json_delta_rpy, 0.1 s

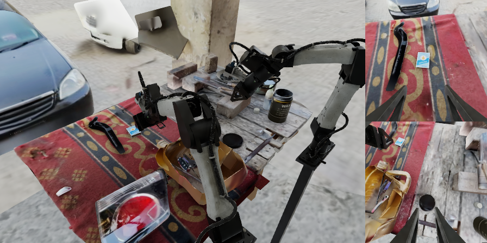R 320 -115 228, 56 16 -81, 26 -96 -1, 29. L 567 172 109, 69 -5 -72, -10 -99 -2, 70. Camera -166 640 758, 58 -55 -60, -69 -73 0

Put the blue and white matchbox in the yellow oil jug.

{"left": {"position": {"x": 14.7, "y": 0.9, "z": -5.0}, "rotation": {"roll": 0.0, "pitch": 0.1, "yaw": -0.4}, "grip": 0.83}}
